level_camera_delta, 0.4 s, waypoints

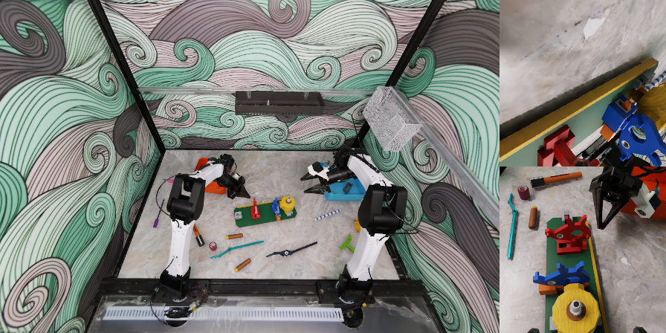R 234 692 488, -88 47 -5, -8 -5 100, 58. L -1 822 514, 71 67 -20, 69 -64 33, 0. Camera 887, 0 76 65, 100 -1 0

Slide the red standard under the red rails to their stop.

R500500500500500500501 L516502496498499496500
